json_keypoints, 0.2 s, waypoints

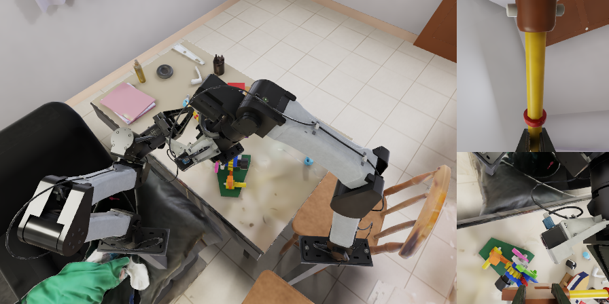R 151 74 307, 15 45 -88, 67 61 42, 23. L 285 133 295, 55 -78 28, 48 2 -88, 9. Camera -189 0 857, 53 3 -85, 5 -100 -1
{"right": {"points": [133.4, 19.9, 413.0, 136.8, 60.7, 298.1, 166.0, 87.0, 316.5]}, "left": {"points": [218.4, 226.5, 260.7, 291.8, 132.8, 282.0, 277.9, 132.3, 307.4]}}

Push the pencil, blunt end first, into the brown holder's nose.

{"right": {"points": [134.1, 20.0, 413.6, 146.1, 68.7, 304.1, 159.5, 80.8, 312.8]}, "left": {"points": [213.8, 221.7, 257.4, 283.8, 127.0, 282.5, 274.2, 126.7, 300.0]}}
